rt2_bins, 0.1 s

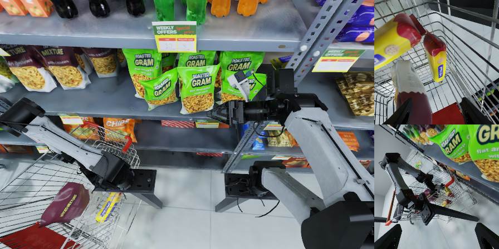R 170 -71 211, 17 91 -39, 57 -41 -71, 94. L 37 433 -214, -36 -15 -92, -53 -78 33, 67. Camera -139 3 651, 51 2 -86, 5 -100 0

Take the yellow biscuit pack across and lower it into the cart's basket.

0 128 128 128 128 128 128 0 131 128 143 127 129 128 73
